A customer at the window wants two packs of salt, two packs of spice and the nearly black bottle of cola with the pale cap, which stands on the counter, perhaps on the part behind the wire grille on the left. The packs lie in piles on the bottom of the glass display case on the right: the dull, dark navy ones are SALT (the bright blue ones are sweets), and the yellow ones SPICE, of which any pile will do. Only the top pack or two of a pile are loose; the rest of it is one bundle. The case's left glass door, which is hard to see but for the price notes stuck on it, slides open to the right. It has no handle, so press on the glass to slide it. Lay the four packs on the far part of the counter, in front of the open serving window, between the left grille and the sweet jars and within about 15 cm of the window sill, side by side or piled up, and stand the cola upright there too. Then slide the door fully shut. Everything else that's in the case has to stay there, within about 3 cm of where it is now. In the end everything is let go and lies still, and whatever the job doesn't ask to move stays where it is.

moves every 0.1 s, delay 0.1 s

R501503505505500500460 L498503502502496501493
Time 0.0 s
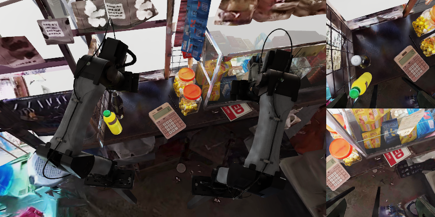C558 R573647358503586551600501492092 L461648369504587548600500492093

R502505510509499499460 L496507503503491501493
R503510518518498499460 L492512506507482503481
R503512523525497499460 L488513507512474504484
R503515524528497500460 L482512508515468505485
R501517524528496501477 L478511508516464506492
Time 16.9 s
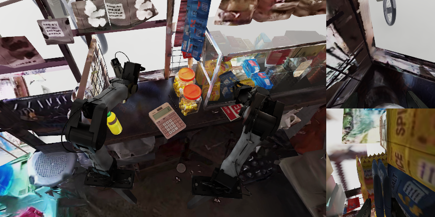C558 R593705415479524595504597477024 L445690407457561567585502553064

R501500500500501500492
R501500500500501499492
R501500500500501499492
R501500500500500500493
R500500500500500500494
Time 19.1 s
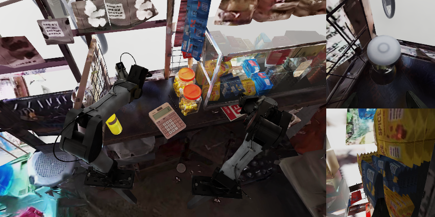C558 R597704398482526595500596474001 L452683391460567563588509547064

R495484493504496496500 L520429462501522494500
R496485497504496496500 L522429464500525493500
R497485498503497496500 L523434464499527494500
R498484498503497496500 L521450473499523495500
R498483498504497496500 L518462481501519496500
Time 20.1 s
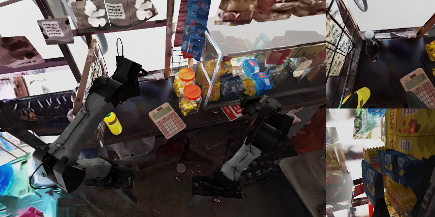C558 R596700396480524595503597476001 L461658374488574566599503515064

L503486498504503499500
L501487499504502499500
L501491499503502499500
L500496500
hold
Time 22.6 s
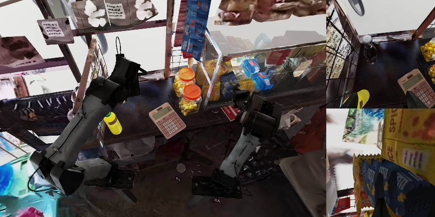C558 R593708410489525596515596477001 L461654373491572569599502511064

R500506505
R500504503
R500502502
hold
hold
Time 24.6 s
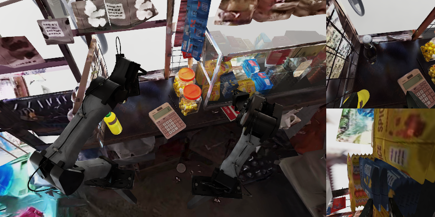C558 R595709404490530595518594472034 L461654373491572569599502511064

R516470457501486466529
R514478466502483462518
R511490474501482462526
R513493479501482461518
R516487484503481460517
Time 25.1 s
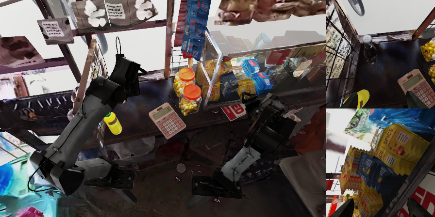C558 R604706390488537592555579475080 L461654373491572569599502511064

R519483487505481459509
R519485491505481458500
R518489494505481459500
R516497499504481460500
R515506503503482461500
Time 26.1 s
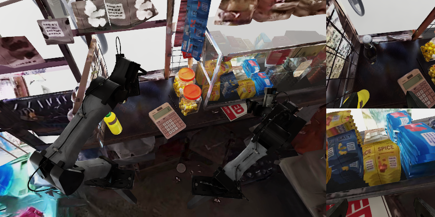C558 R617711394487543589599508511088 L461654373491572569599502511064

R498509517500496493500
R500504509500498497500
R501500503
hold
hold
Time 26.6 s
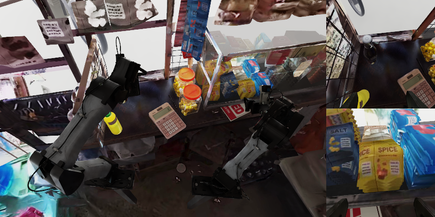C558 R616713398487544589599502514088 L461654373491572569599502511064

hold
R499501507501502501500
R498503513501505502500
R496506518499507504500
R496510518498508507500
R500509517498507506500
R503509514498505505500
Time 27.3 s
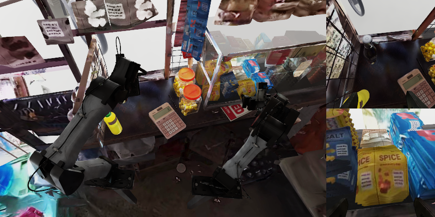C558 R615714405490542590600502510088 L461654373491572569599502511064

R503507511499504504500
R502505507499503503500
R500504506499502503500
R500504507
R500505508
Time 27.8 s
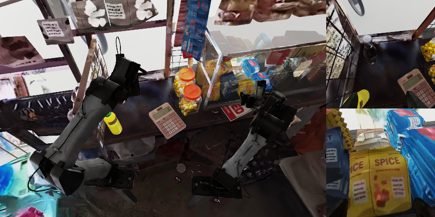C558 R615716409492543590600503508088 L461654373491572569599502511064

R499506507
R499505506
R499503504
R500502503
R501502501
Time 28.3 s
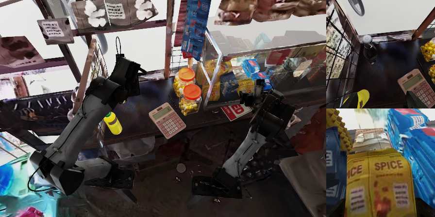C558 R615717411492543590600503508088 L461654373491572569599502511064

R501502501
hold
R500502500
hold
hold
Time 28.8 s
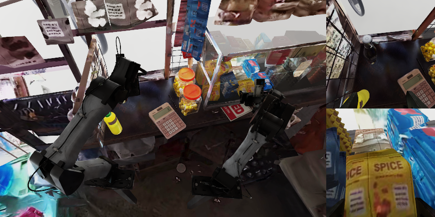C558 R615717411492543590600504507088 L461654373491572569599502511064

hold
hold
hold
hold
R500501499500500500495
R500501500500500500495
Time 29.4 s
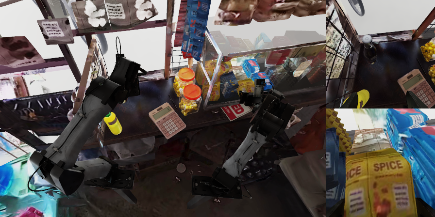C558 R615717411492543590600505506086 L461654373491572569599502511064

R500501499500500500490
R500500499500500499490
R500500499500500499490
R500500499500500499490
R500501499500500500490
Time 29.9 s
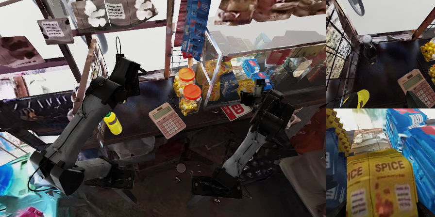C558 R615717411492543590600505506077 L461654373491572569599502511064

R500500499500499500495
R499501499500499500495
R500498496500499500495
R500495492500500500505
R499493488
R498492485
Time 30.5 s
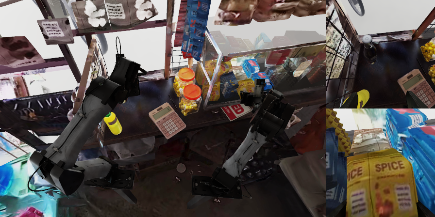C558 R615718411492543590600505506077 L461654373491572569599502511064

R499490485
R499488487
R499486487
R500484487
R500482488502498499500
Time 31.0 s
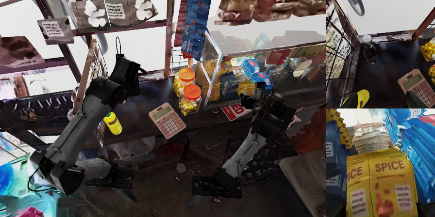C558 R615719406493545589600506505077 L461654373491572569599502511064

R500481491503498499500
R499481494503498499500
R498481496503497499500
R498481497503497498500
R499481497503498498500
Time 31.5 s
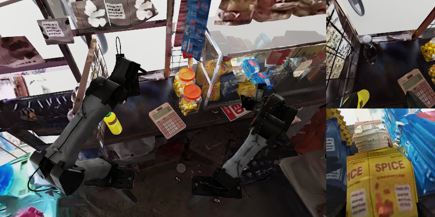C558 R615719405493546589600507505077 L461654373491572569599502511064

R499481497503498498500
R500483499503498499500
R500490499
R499498499
hold
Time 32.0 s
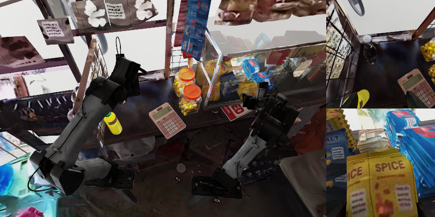C558 R615714404491543590600505507077 L461654373491572569599502511064

hold
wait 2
R499496490
R498492480
R496483461499500499500
R496476450
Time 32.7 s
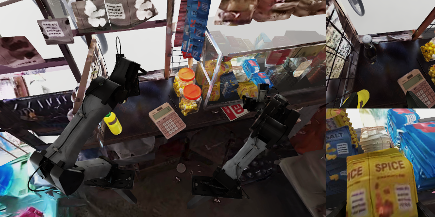C558 R614713397492545589600507506077 L461654373491572569599502511064

R490471446501498497500
R484471448501496497500
R463474459500494497500
R448476469500493496500
R435477476500492496500
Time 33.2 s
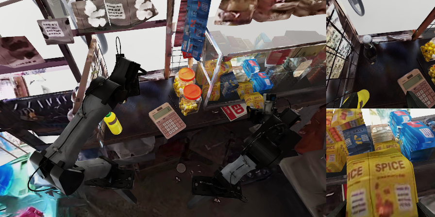C558 R606700374492547588600506506077 L461654373491572569599502511064

R429479480499492497500
R428481482498494498500
R431483483497496499500
R433485486496498500500
R434486488495501501500
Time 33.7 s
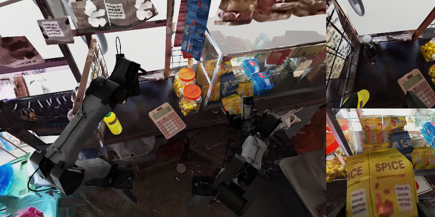C558 R573689364481547586598500521077 L461654373491572569599502511064

R436487490495503502500
R439488492494506502500
R445493501493509502500
R449494510493511501500
R455494527494514500500
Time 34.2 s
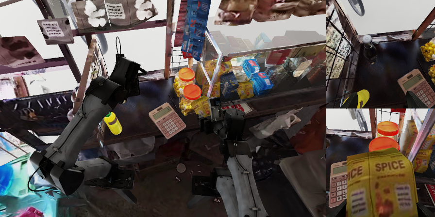C558 R538684358469552580593501536077 L461654373491572569599502511064

R457493540496515500500
R455494549498515500500
R452496551498513500500
R449495553499511500500
R446495554500509500500
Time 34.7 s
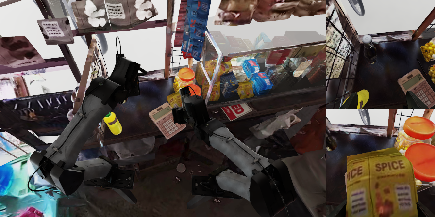C558 R514687373474562575595501532077 L461654373491572569599502511064

R452504555500509500500
R457513556500509501500
R470528557500509500500
R478539558500509500500
R486548558499509499500
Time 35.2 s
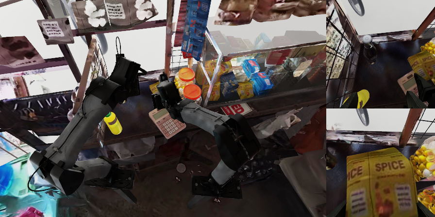C558 R496697392478565573596501528077 L461654373491572569599502511064

R491553560498510499500
R496551556499510500500
R496548551500509500500
R496540538501507500500
R497535530502505501500
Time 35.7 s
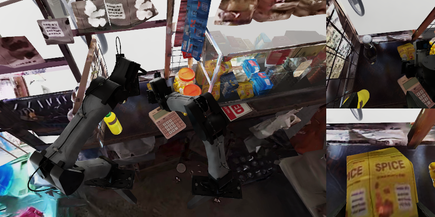C558 R492719411484569571598501521077 L461654373491572569599502511064

R499524521502504501500
R500518516502504500500
R499510512502504500500
R498505511503503500500
R499504510502503500500
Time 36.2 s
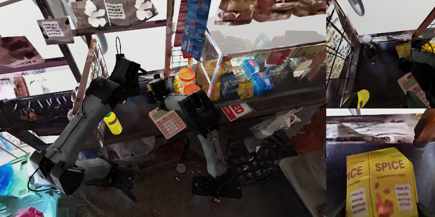C558 R492724414484568571598501521077 L461654373491572569599502511064

R499504509502503500500
R499505509502503500500
R500506508502503500500
R501505506501503500500
R502503504501503500500
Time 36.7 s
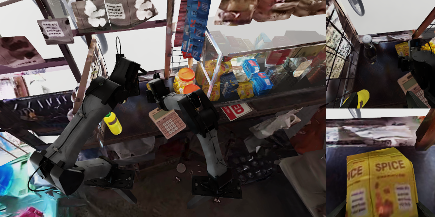C558 R491725415484568572598501520077 L461654373491572569599502511064

R501500503
R501499502
hold
hold
hold
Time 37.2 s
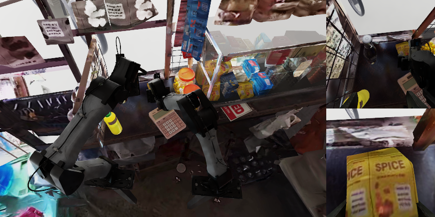C558 R491725416486567573598501518077 L461654373491572569599502511064

hold
R499500500500500500515
R500500500500500500515
R499501499500500500510
R500503497
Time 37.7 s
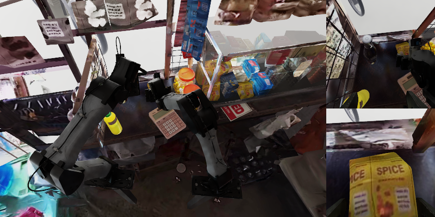C558 R491725417486566574598501517091 L461654373491572569599502511064

R500503497
R501504497
R502497492
R503491487
R505479477
R506464469
R504441462503498501500
R503430457506496502500
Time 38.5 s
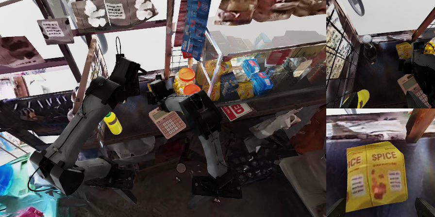C558 R494719409487568572599500517091 L461654373491572569599502511064

R505427452507494501500
R507431449506494500500
R514440448506494499500
R520448448507494499500
R535462449508495499495
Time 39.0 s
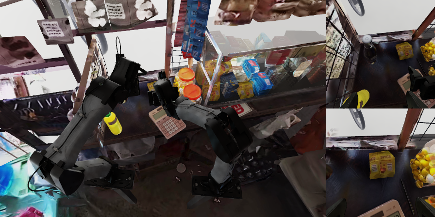C558 R499690390480560577597503523091 L461654373491572569599502511064

R545474449508495498495
R556486450508496498492
R563491453509497499494
R564495455509496499495
R561497456509494500500
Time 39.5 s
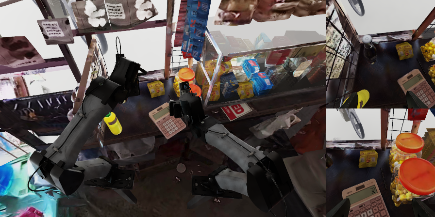C558 R524681372481548585598502521081 L461654373491572569599502511064

R558504464509492499500
R555512472508490499500
R551523485507486499500
R547527495508482500500
R542531501508478500500
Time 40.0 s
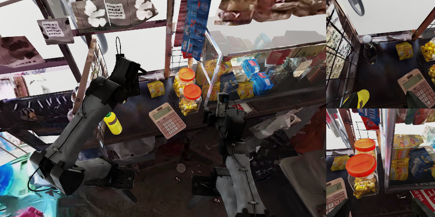C558 R560681367489533594599500512081 L461654373491572569599502511064

R539535503508476502500
R538535504509477503500
R538532504509478504500
R536525514511481502500
R538517525514483500500
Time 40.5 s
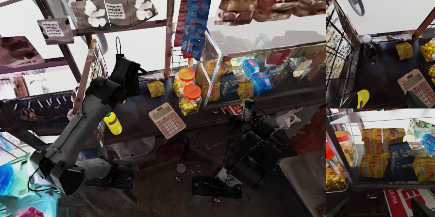C558 R587697374476525594597503524081 L461654373491572569599502511064

R531523536512486501500
R527530543509489502500
R516529546505492504500
R508526548503494506500
R493515546501495504500
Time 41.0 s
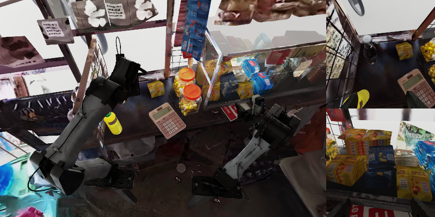C558 R600709393467512594594497534081 L461654373491572569599502511064

R487510542499498504500
R487504531499499503500
R491504523
R496504511
R497503505
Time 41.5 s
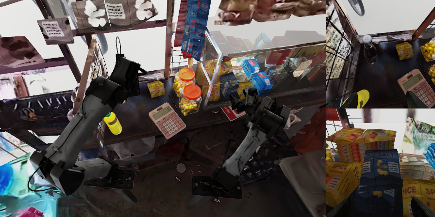C558 R597712406464511593593499536081 L461654373491572569599502511064

R497502502
R496502501
R495502501
R496501500
R497501500
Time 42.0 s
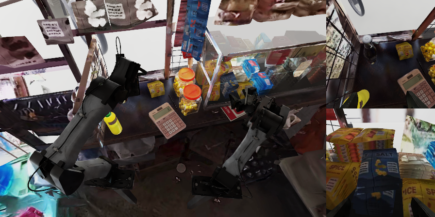C558 R596712406464511593593500536081 L461654373491572569599502511064

hold
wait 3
R497499506
R495498513
R494498517
R496499516
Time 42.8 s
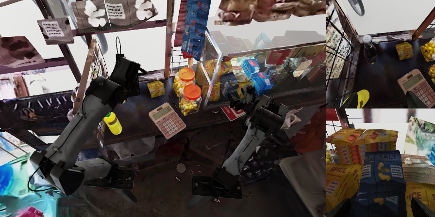C558 R594711410463510592593499538081 L461654373491572569599502511064

R498501512
R501501507
R501501506
R500501507
R499501509
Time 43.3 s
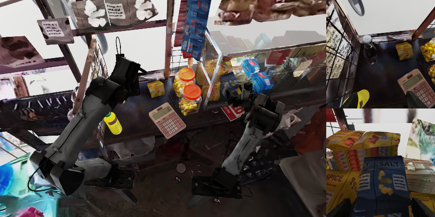C558 R593711413463510592593499537081 L461654373491572569599502511064

R498501509
R500501507
R501501505
R502502502
R502502501
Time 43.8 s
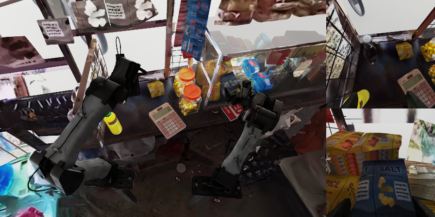C558 R591711416463510592593499537081 L461654373491572569599502511064

R501502501
R501502501
hold
hold
hold
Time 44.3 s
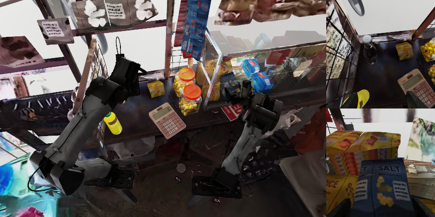C558 R592711416464511593593500537081 L461654373491572569599502511064

hold
R500500500500500499495
R500500500500500499495
R500500500500500499490
R500499500501500499490
R500499500501500499490
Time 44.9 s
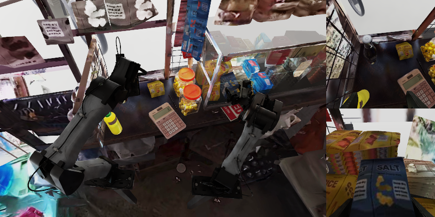C558 R592711416464512593593501536068 L461654373491572569599502511064

R500499500501500499490
R500499499501500499490
R500500499501500499490
R499500499500499500490
R500500499500500500495
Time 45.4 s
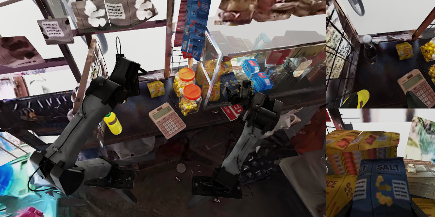C558 R592711416464511593593500536063 L461654373491572569599502511064

R500499499500500500495
R502497495500500500495
R503495490500500500505
R505492483
R505490478
R506490478
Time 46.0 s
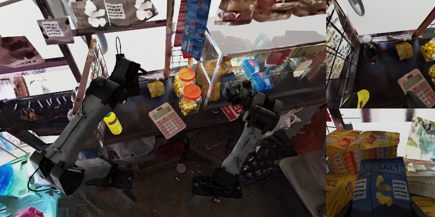C558 R592712414465512593593501536064 L461654373491572569599502511064

R506486481
R505484484
R504482485
R504482486502499498500
R503482487502498498500
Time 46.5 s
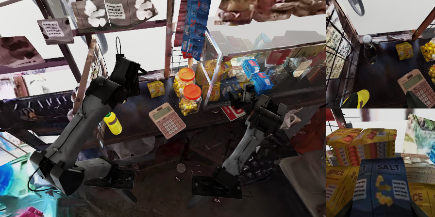C558 R595711408465513593594502535064 L461654373491572569599502511064

R503482487502498498500
R503482487502499498500
R503483489502499499500
R502485492502499499500
R501486494
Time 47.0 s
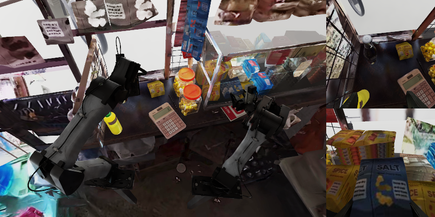C558 R596710406465513593594501535064 L461654373491572569599502511064

R501487494
R501487494
R501487495
R501488496
R500493498
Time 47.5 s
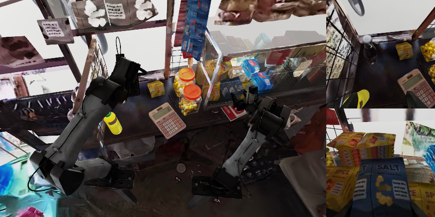C558 R596707405464512593593500536064 L461654373491572569599502511064

R499498498
R500501499
hold
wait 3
R501496489
R502492478
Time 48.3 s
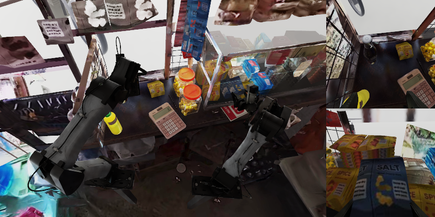C558 R596707404464512593593501536064 L461654373491572569599502511064

R503485458498500499500
R503479445497500499500
R501474438499499497500
R499471438500497495500
R482474445500496494500
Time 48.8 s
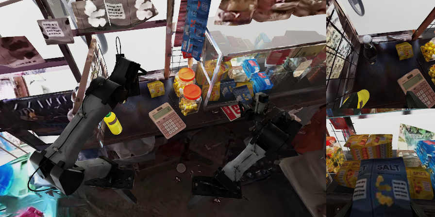C558 R600699381468519593595509531064 L461654373491572569599502511064

R468473452502496492500
R448475464503495491500
R436478471501496493500
R429482478499498496500
R428484483497500497500
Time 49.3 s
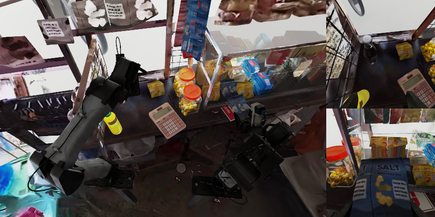C558 R579687362467521592594499534064 L461654373491572569599502511064

R429487488494502501500
R433489492493505502500
R438490496493508503500
R443492499492512503500
R450499510491516504500
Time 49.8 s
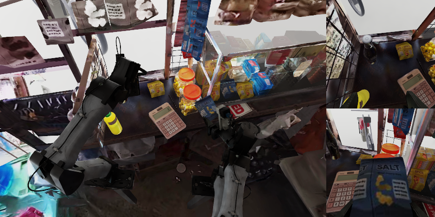C558 R541680354455525586588496547064 L461654373491572569599502511064

R457499521492521503500
R464499537494525501500
R465500547495525501500
R462501552497523501500
R455502552498519501500
